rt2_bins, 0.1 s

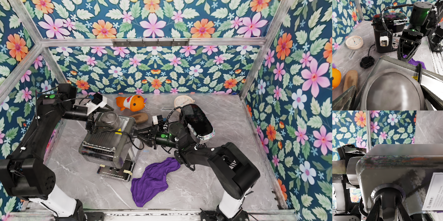R 300 61 226, 23 97 -2, 0 -2 -100, 21. L 332 167 303, 14 -87 -47, -99 -17 1, 90. Camera -114 -62 904, 63 0 -78, -1 -100 -1

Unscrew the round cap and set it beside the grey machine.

0 128 128 128 128 128 128 255 128 128 128 128 128 128 11
